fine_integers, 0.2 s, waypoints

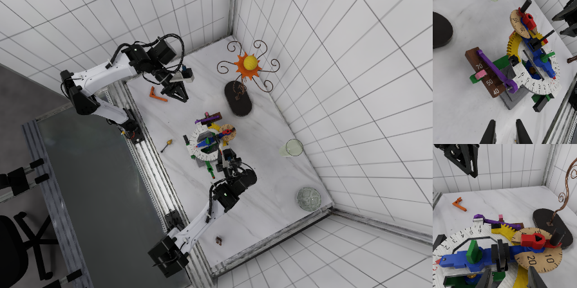R 372 -55 227, 17 95 -27, 98 -18 0, 35. L 321 211 240, 31 -73 -61, -59 -65 48, 19. Camera 297 -149 976, 8 16 -98, 89 -45 0
37228,-5544,22694,-15543,-12983,-11792,3460,32146,21060,24008,22456,-5972,7088,1934

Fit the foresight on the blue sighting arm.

36254,-6031,21767,-18662,-11222,-11232,5874,32157,21060,24022,22461,-5967,7094,1942
